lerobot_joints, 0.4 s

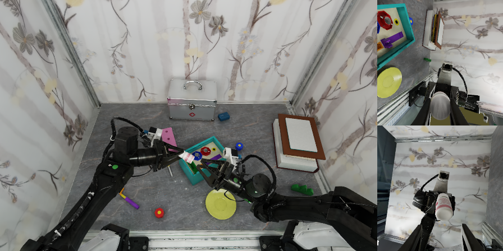R joints 54 75 19 70 -7 92, 204 9 259, 48 85 20, 10 18 -98, 51. L joints -18 60 45 -9 53 -71, 240 88 274, 28 -92 -28, 7 -27 96, 25. Camera -127 59 881, 63 -1 -78, -1 -100 0
{"right_j1.pos": 54.3, "right_j2.pos": 75.1, "right_j3.pos": 19.1, "right_j4.pos": 69.9, "right_j5.pos": -7.2, "right_j6.pos": 91.6, "right_grip.pos": 53, "left_j1.pos": -18.0, "left_j2.pos": 59.7, "left_j3.pos": 44.8, "left_j4.pos": -9.5, "left_j5.pos": 52.6, "left_j6.pos": -71.1, "left_grip.pos": 26}

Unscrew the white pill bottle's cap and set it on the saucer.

{"right_j1.pos": 54.1, "right_j2.pos": 75.8, "right_j3.pos": 19.6, "right_j4.pos": 70.0, "right_j5.pos": -7.2, "right_j6.pos": 91.7, "right_grip.pos": 53, "left_j1.pos": -18.0, "left_j2.pos": 59.7, "left_j3.pos": 45.2, "left_j4.pos": -9.6, "left_j5.pos": 52.4, "left_j6.pos": -70.9, "left_grip.pos": 0}
